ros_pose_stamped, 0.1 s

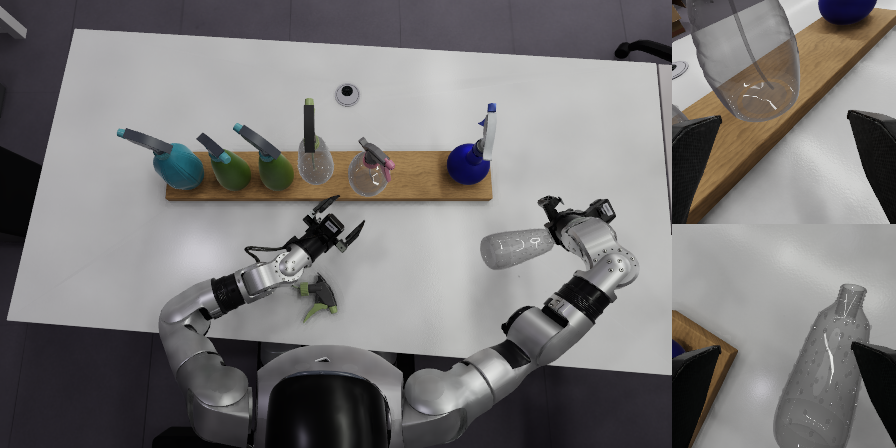R 303 -414 117, 38 -18 -91, -84 -49 -25, 72. L 323 -30 86, 69 -64 -34, -71 -69 -14, 65. Camera 140 -20 859, 20 2 -98, 1 -100 -2
right_pose: {position: {x: 0.3034, y: -0.4139, z: 0.1175}, orientation: {x: -0.836, y: 0.506, z: -0.212, w: 0.021}}
right_gripper: {position: 0.0717}
left_pose: {position: {x: 0.3225, y: -0.0303, z: 0.0857}, orientation: {x: 0.737, y: -0.354, z: 0.552, w: 0.167}}
left_gripper: {position: 0.0650}

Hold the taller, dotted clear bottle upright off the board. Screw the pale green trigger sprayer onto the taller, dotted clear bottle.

right_pose: {position: {x: 0.2760, y: -0.4254, z: 0.1010}, orientation: {x: -0.813, y: 0.550, z: -0.189, w: 0.034}}
right_gripper: {position: 0.0729}
left_pose: {position: {x: 0.3197, y: -0.0218, z: 0.0861}, orientation: {x: 0.744, y: -0.394, z: 0.513, w: 0.165}}
left_gripper: {position: 0.0447}
